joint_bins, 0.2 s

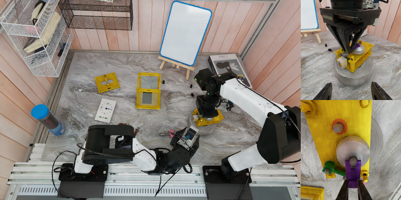R joints 22 86 64 -67 0 104, 237 -207 117, 1 0 -100, -99 -14 -1, 11. L joints -88 115 49 52 -51 -12, 145 -150 119, 80 -58 -16, -59 -81 0, 56. Camera -151 41 839, 54 -2 -84, 1 -100 2

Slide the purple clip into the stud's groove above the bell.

130 126 126 129 129 123 0 128 128 128 128 128 128 156
